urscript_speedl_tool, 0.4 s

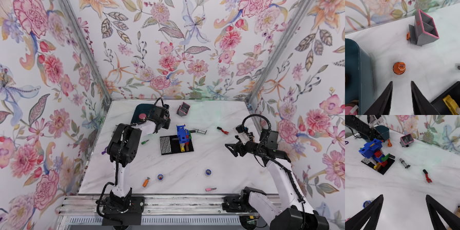R 330 704 392, -49 60 63, 80 2 60, 84. L -38 811 608, 26 72 65, 93 -1 -37, 37. Camera 882, 1 77 63, 100 -1 0

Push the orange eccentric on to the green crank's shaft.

speedl(in_tool([0.001, 0.000, 0.000, 0.00, -0.01, 0.00]), a=5) # right
rq_move(26) # right
speedl(in_tool([-0.003, 0.000, 0.001, 0.00, -0.01, -0.01]), a=5) # left
rq_move(156) # left
